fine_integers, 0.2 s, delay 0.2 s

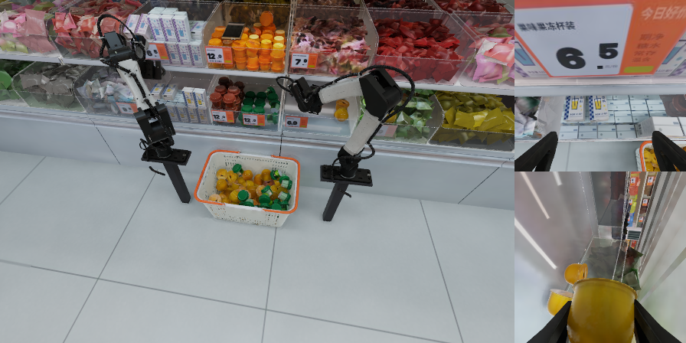R 312 -271 554, 86 -42 -30, 29 -10 95, 59. L 192 442 686, 83 -2 -55, -2 -100 1, 94. Camera -677 -130 1198, 62 10 -78, 15 -99 -1
31185,-27061,55396,16295,10601,7321,5875,19224,44247,68580,27550,-181,14753,9400

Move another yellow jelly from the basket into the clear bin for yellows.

32673,-27922,51299,17450,9557,6729,5578,19228,44230,68601,27538,-189,14765,9400
